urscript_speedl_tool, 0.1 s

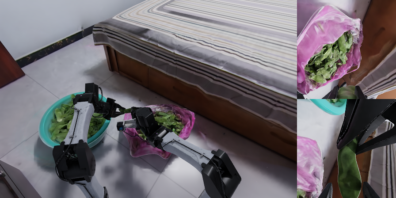R -79 637 478, -45 36 82, -10 -93 35, 41. L -140 641 490, 70 64 33, 26 -65 71, 23. Camera 890, 0 75 67, 100 0 0

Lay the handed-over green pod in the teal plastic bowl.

speedl(in_tool([-0.006, -0.008, -0.072, 0.04, -0.02, 0.04]), a=5) # right
rq_move(141) # right
speedl(in_tool([0.015, -0.017, -0.017, 0.00, 0.00, -0.10]), a=5) # left
rq_move(199) # left
